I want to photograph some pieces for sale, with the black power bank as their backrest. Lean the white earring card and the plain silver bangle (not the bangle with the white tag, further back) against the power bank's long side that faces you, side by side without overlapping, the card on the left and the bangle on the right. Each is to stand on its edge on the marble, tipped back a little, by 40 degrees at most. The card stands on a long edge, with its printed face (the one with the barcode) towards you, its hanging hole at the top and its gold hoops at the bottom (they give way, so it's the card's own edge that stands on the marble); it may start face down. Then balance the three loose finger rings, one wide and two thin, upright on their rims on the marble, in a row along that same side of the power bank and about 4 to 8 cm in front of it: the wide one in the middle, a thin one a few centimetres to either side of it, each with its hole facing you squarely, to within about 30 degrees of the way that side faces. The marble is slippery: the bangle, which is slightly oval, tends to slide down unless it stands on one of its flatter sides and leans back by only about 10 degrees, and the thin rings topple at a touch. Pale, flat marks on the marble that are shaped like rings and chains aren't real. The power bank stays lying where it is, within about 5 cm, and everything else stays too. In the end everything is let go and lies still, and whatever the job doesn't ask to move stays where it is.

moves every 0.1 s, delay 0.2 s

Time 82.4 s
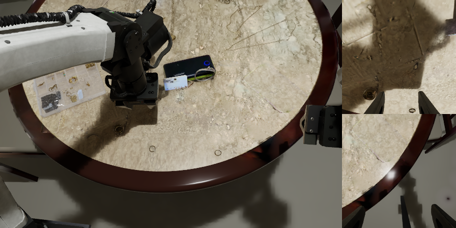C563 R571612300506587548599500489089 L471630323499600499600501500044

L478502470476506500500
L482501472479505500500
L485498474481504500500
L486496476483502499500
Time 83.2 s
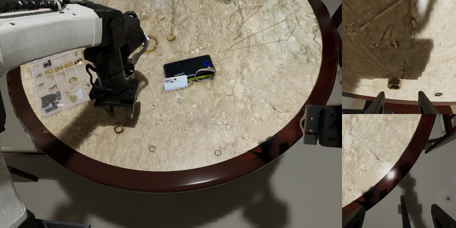C563 R571612300506587548599500489089 L460633317496596472600502491044

L490494480486500499500
L490494480487499500500
L492494481488499500500
L495493481490499500500
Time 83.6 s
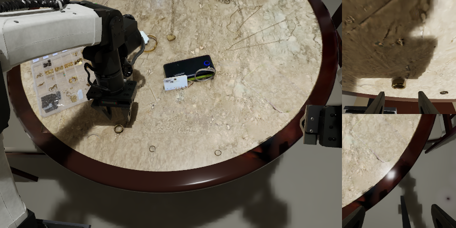C563 R571612300506587548599500489089 L458634316495594467599501489044

L496492482491498499500
L497492483491498499500
L497492483491498499500
L497493485492498500500
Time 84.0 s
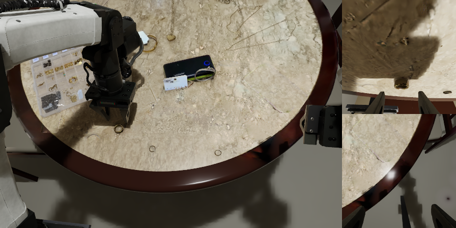C563 R571612300506587548599500489089 L458634316495594465599501488044

L497494488494499500500
L498496492496499500500
L498498496
L499499498
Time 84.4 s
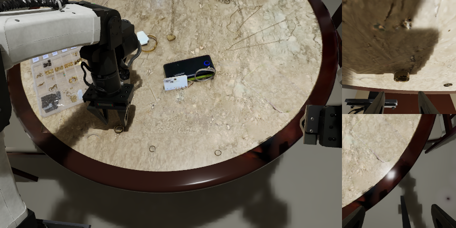C563 R571612300506587548599500489089 L457632312496591459599500490044

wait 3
L501506502
L502511503502500500500
L503513504
L503516504
L503518505
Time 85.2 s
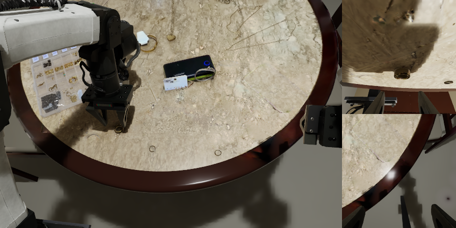C563 R571612300506587548599500489089 L457632311496591458600500490044

L503519505
L503519505
L504518505
L503518505
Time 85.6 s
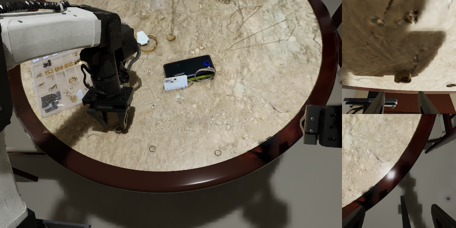C563 R571612300506587548599500489089 L457634311496591458600500490044

L503517505
L503516504502500500500
L503515504
L503513504
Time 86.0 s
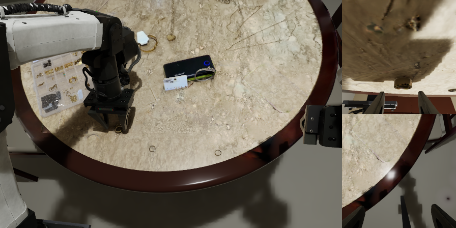C563 R571612300506587548599500489089 L457636311496591458600500490044

L503512504
L503512504501500500495
L503511504501500500495
L503511504502500500494
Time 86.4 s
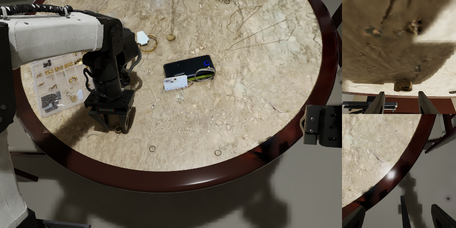C563 R571612300506587548599500489089 L457637311496590458600500490041

L503508504502500500494
L503505503502500500494
L501503502501500500494
L500502501500500500494
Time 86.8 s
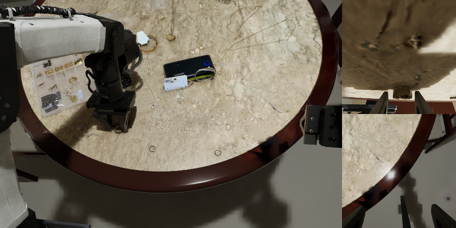C563 R571612300506587548599500489089 L457639312497591459600499490033

L499501500500500501494
L500501500500500500494
L500501500500500500494
L500501500500500500494
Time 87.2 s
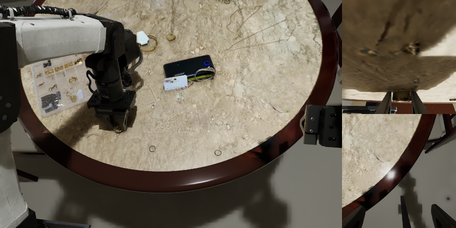C563 R571612300506587548599500489089 L457639312497591459600499490024

L500501500500500501494
L500501500500500500495
L499500500500500500495
L499501500500500500507
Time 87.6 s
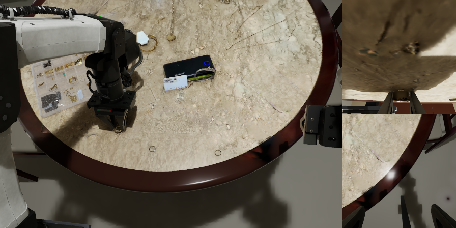C563 R571612300506587548599500489089 L457639312497591459600499490022

hold
hold
hold
L500495500
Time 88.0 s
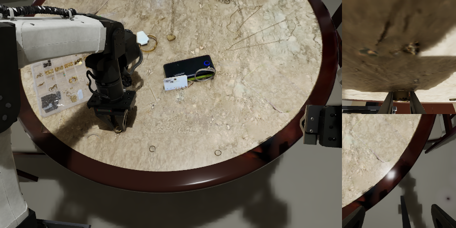C563 R571612300506587548599500489089 L457639312497591459600499490022

L500489500
L501479500506499500500
L501468500512497499500
L508464503519496499500
L517462508526495497500
L527470515530495497500
L531478517530494498500
L533483521531493498500
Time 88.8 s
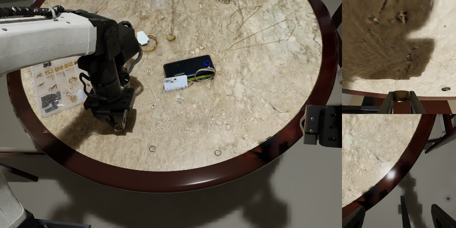C563 R571612300506587548599500489089 L461632311499597474600500493022

L534483524532492498500
L534480526534491497500
L535477529535490497500
L536476529536490496500
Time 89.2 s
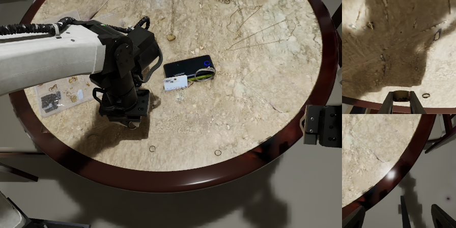C563 R571612300506587548599500489089 L470632313497600497600503496022

L536475530536490496500
L535473530537490496500
L536471531537490496500
L536471532537490497500
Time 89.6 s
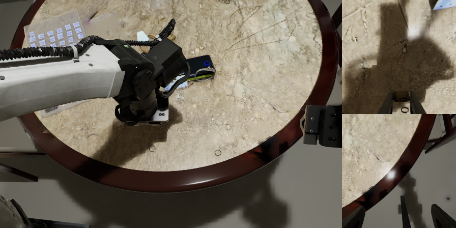C563 R571612300506587548599500489089 L480632316494597523600505502022

L535473531536490497500
L536476532536490498500
L539474533536490498500
L541470533537491497500
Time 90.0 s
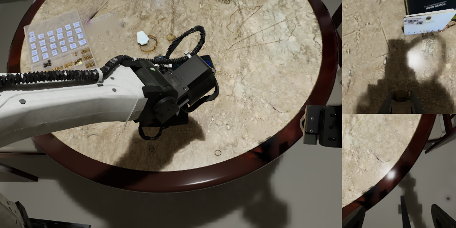C563 R571612300506587548599500489089 L489630320490587548599507507022

L541467532538491497500
L539466530537491497500
L538465529537491498500
L531466525532492497500
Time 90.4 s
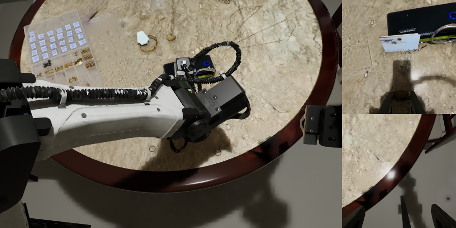C563 R571612300506587548599500489089 L501630325485570570599509513022

L524467521527493497500
L516478516521494495500
L514490514517495493500
L510500510513497493500
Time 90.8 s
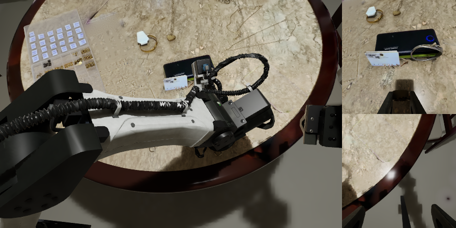C563 R571612300506587548599500489089 L507629330480554582598508519022

L508503507510498494500
L506499505509498495500
L506497505508498496500
L505496504508498497500
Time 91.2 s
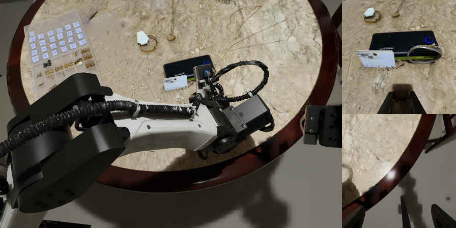C563 R571612300506587548599500489089 L508634331480552583598505520022

L504496504508498497500
L503496503508498498500
L503496503507498498500
L503494503507498498500
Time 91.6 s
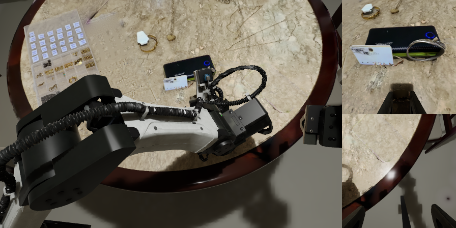C563 R571612300506587548599500489089 L509637331480551584598504520022

L503495502506499498500
L503497502505499498500
L503498501505499499500
L502500501504499499500
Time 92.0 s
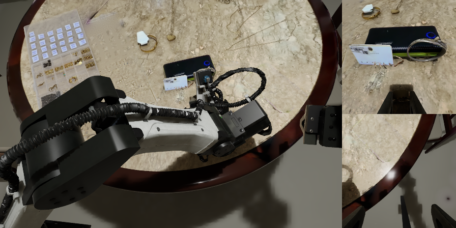C563 R571612300506587548599500489089 L509637332480549585598503521022

L502500501504499499500
L502499501503500499500
L502499500
hold
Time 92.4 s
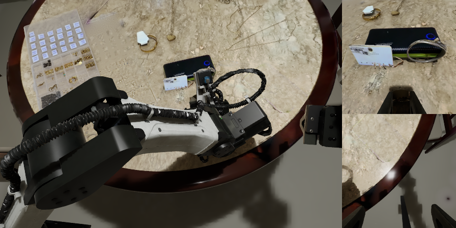C563 R571612300506587548599500489089 L509637332480548586598503521022

L502499500
hold
hold
hold
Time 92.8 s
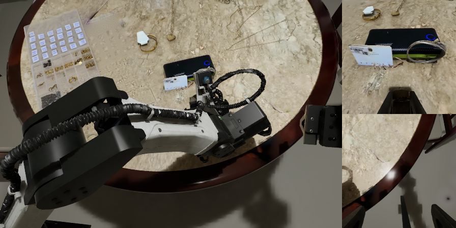C563 R571612300506587548599500489089 L509637332480547586598502522022

hold
hold
hold
hold
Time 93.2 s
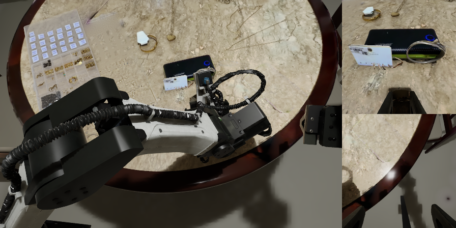C563 R571612300506587548599500489089 L509637332480546586598501522022

L500500499500500501519
L500500499500500501519
L500499500500500500511
L500496501
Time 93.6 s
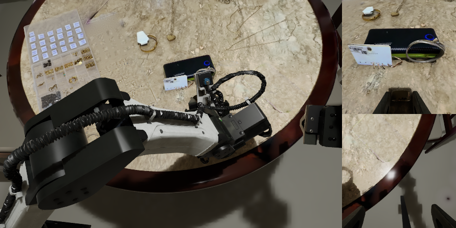C563 R571612300506587548599500489089 L509638332480546586598502521040

L499495501
L499495501
L499495501
L499495501
L499496501
L500496501
L500496501
L500496501
L500496501
L500496501
L500496501
L501496501
L501496501
L501496500
L501496500
L501497500
L500498501
hold
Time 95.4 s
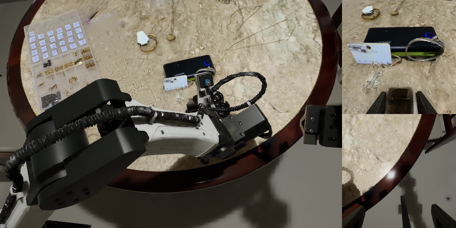C563 R571612300506587548599500489089 L509637332480546586598502521040

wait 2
L500497498
L501493497
L501486494
L501479492
R493502499497499500495 L498475489
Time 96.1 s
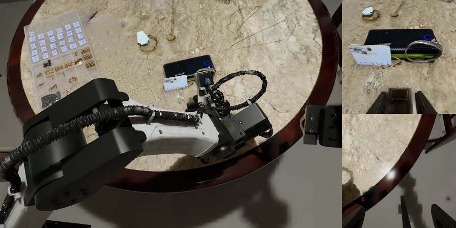C563 R571612300506587548599500489089 L509636332481546586598502521040

R487505498494498501495 L495474487
R478508497488498501494 L481478487497502499500
R472509497484498501494 L467485486493504500500
R471507497484499502494 L462491488490505500500
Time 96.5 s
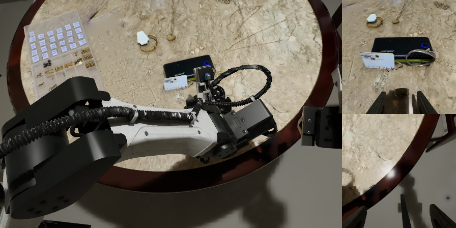C563 R568614300504590544600499492083 L508627329482547587598500521040

R473508494484500502494 L467493492488506498500
R474509491482500501494 L467495496488506497500
R472510490481500501494 L465496496488507497500
R479507491485500501494 L479499498491506497500
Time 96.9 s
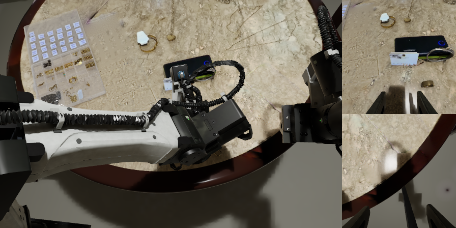C563 R558617300502595530600499496074 L493623323485555582599503516040

R480508489485501501494 L481498498491507497500
R478508488483500500494 L479499497491507497500
R473510489481499500494 L468498494489508498500
R480508489484499500494 L479497497492506497500
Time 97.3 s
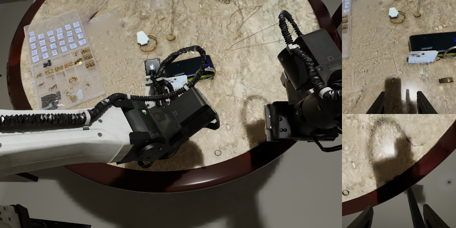C563 R551620300501598518600500498065 L482621321489563577599503511040

R481508487483500500494 L480496497491507498500
R479508486482500499494 L475499494489508500500
R473510487480499499494 L464500492487509501500
R480508485483499498494 L473501493490508501500
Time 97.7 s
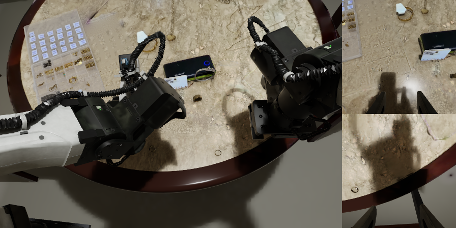C563 R543622301500600505600500500056 L472617320495569573600500507040

R482508483482500498494 L475502491489509501500
R481507483480499498494 L473504489487510502500
R475510484478499498494 L464502489485510503500
R482509482481499497494 L475502491488509502500
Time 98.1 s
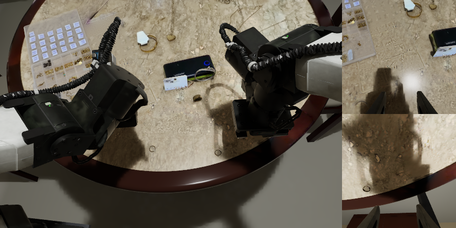C563 R535625301499600493600501503047 L461614318499574567600499503040

R485507479480499497494 L479503489488510502500
R487504479481500496494 L480507488487510502500
R486505482481500496494 L477505489488509502500
R488506480482499496500 L481503490489509501500
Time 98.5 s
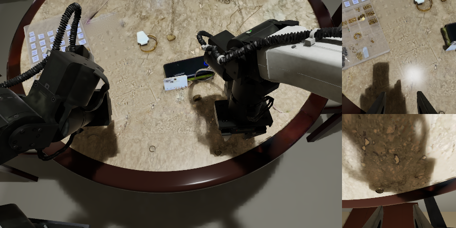C563 R527629301499598480600502505038 L451612317501579561600500499040

R492504479482499495500 L487504490490509501500
R496501480485500496500 L493505493492508500500
R498500481486500496500 L496503495493507500500
R499500480487500495500 L497501497495506499500
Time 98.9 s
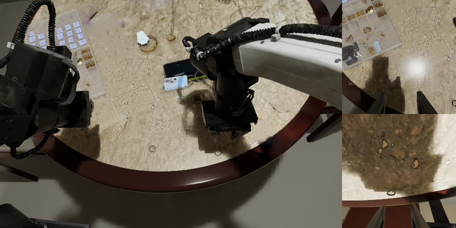C563 R522631301500596472600502507035 L443611314501584555600501496040

R498501482487500495500 L497500498495505499500
R498502482487500495500 L497498499496505498500
R499502482487500495500 L498497500496504498500
R500501482487500495500 L498496501497504498500
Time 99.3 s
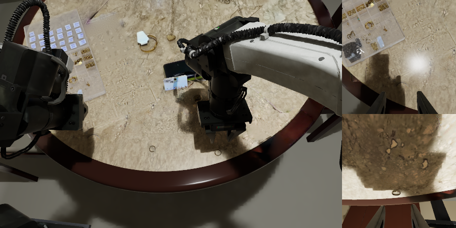C563 R520632300500595468600503507035 L440612313502586551600502493040

R501500482488500495500 L501495502498504497500
R503499482489500495500 L504494503499504497500
R505499481490500495500 L506494504500503497500
R505499482490500495500 L507494505500503497500
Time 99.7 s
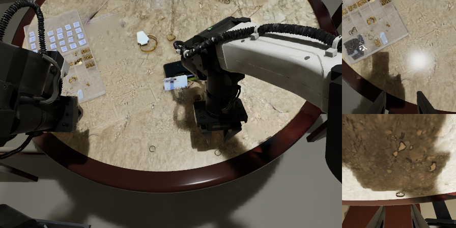C563 R519632300500594465600503507035 L438613311502587548600502492040

R505499483490500495500 L507494506500502497500
R505499485491500496500 L507494506500502497500
R505498488494500497500 L506495506500502497500
R504497491496500498500 L503498504
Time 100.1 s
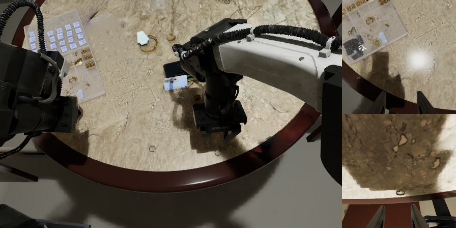C563 R519633298502592461600501508035 L439611312504587549599501490040

R503498495 L502501502
R502499497 L501501501
hold
hold
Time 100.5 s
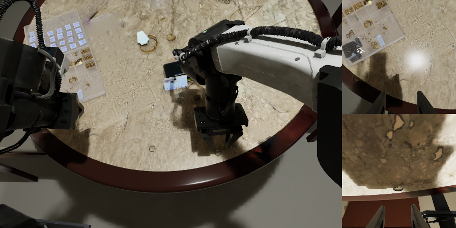C563 R520632296504590457600499507035 L439611313506588548599500489040

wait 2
R499506501
R499511501501500500500
R498513501
R499516501
R499518501
R499517501
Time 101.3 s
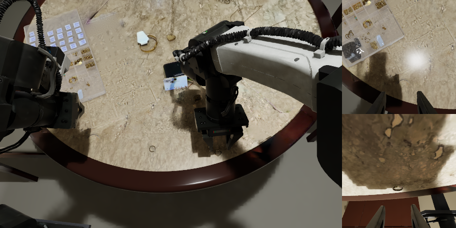C563 R520633295504590457600499508035 L440611313506588548599500489040

R499516501
R499516502
R499516502
R499515502
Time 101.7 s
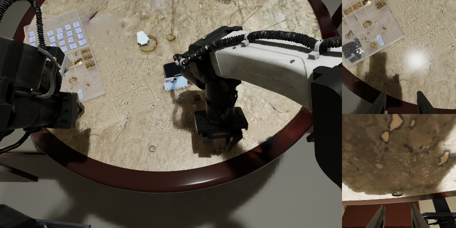C563 R520635295504590457600499508035 L440611313506588548599500489040

R499514501
R499513501
R499512501
R499510502
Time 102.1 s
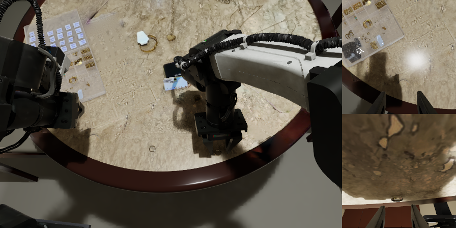C563 R520637294504590457600499508035 L440611313506588548599500489040

R499509502501501500495
R499509502500501500495
R500508501500500500494
R500505501500500500494
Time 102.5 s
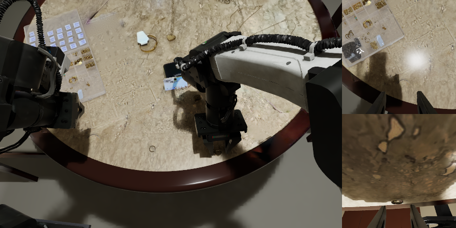C563 R520638295504590457600499507030 L440611313506588548599500489040

R500502501501500500494
R501502501501500499494
R501502501501500499494
R501502502501500500494
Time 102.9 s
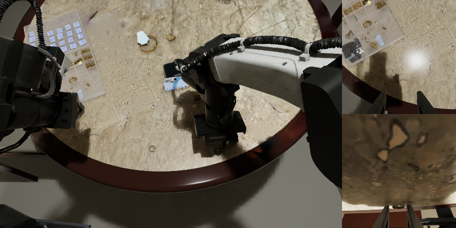C563 R520639294503590457600499507022 L440611313506588548599500489040

R501502502501499500494
R501502502501499500494
R501502502501499500494
R501502503501499500495
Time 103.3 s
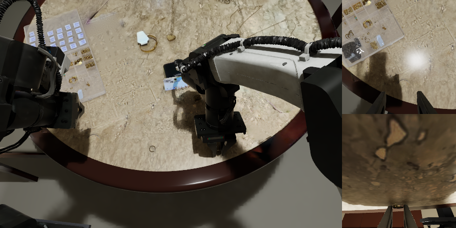C563 R520639294503590456600499507014 L440611313506588548599500489040

R501502503501499500495
R500502503501499500507
R500502503
R500502502
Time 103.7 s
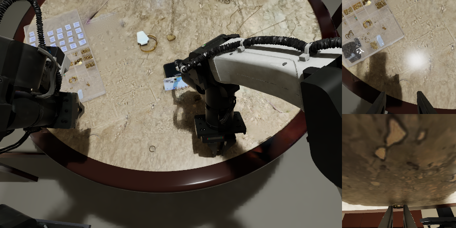C563 R520639294503590456600499507014 L440611313506588548599500489040

R500502502
R500502502
R500502502
R500502502
R500502502
R500502502
R500496502
R500491502
R500482502507499500500
R500473502512499501500
R500468505520498502500
R499464509526498502500
R499466520530498503500
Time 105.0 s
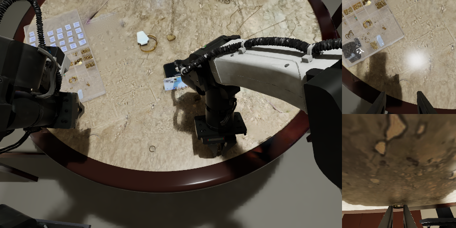C563 R520638293504592461600499508014 L440611313506588548599500489040

R499473528531499503500
R500480533531499503500
R500482535531499504500
R498480536533498505500
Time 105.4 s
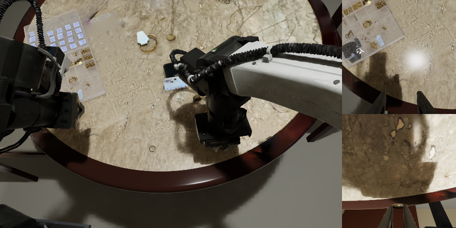C563 R521633297503599485599499511014 L440611313506588548599500489040

R496477539534498506500
R495475541535498506500
R494474543536498506500
R494473544536497507500
